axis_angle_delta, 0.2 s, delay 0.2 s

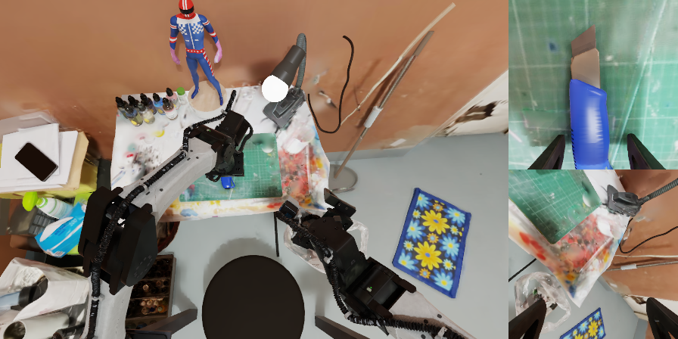R 324 -122 129, 80 10 -59, 55 -50 67, 93. L 459 108 20, 21 1 -98, 8 -100 1, 58. Camera 156 14 712, 41 2 -91, 5 -100 0

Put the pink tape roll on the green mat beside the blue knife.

right position: 0.0 0.0 0.0; gripper: 9.4
left position: -1.7 4.6 5.9; rotation: 0.16 0.71 0.69 1.4; gripper: 5.8
